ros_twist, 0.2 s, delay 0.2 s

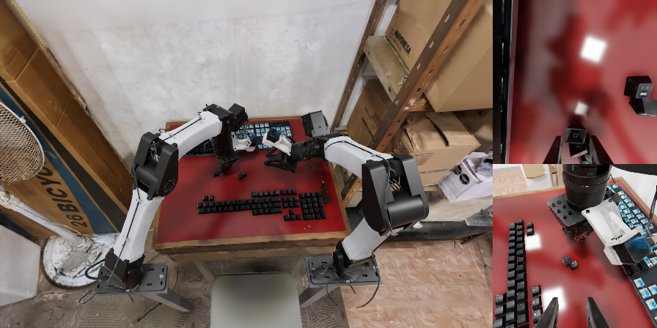R 324 -109 122, 18 80 -58, 97 -22 -1, 28. L 376 33 30, 1 -1 -100, -94 -34 -1, 26. Camera -164 -28 853, 54 -1 -84, -4 -100 -1

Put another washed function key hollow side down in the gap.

right_twist: {linear: {x: 0.000, y: 0.000, z: 0.000}, angular: {x: 0.00, y: 0.00, z: 0.00}}
right_gripper: {position: 0.027}
left_twist: {linear: {x: 0.000, y: -0.001, z: -0.021}, angular: {x: 0.00, y: 0.01, z: 0.00}}
left_gripper: {position: 0.026}
